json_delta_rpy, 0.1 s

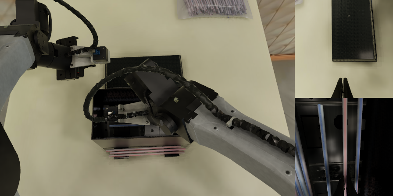R 301 4 83, 28 17 -94, 96 -2 29, 6. L 449 156 85, 27 -53 -80, -94 1 -33, 4. Camera 109 35 670, 37 -4 -93, -5 -100 2

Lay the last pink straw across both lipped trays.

{"right": {"position": {"x": -3.5, "y": -0.4, "z": 19.5}, "rotation": {"roll": -0.2, "pitch": -0.2, "yaw": 0.1}, "grip": 0.04}}
